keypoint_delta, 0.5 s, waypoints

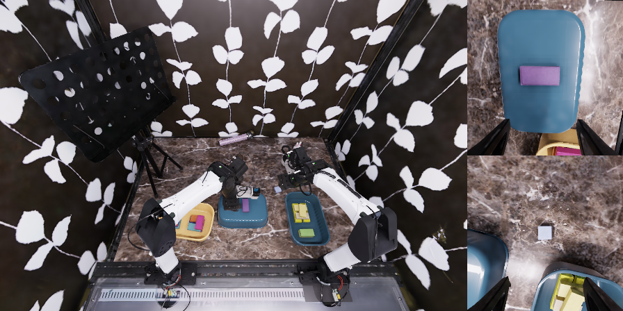R 261 758 441, -10 94 31, 97 2 24, 76. L 19 760 353, 23 97 5, -1 5 -100, 75. Camera 899, 1 78 62, 100 -2 0

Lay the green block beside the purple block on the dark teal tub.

R569530315496483549510493512 L303516455470514523506487525
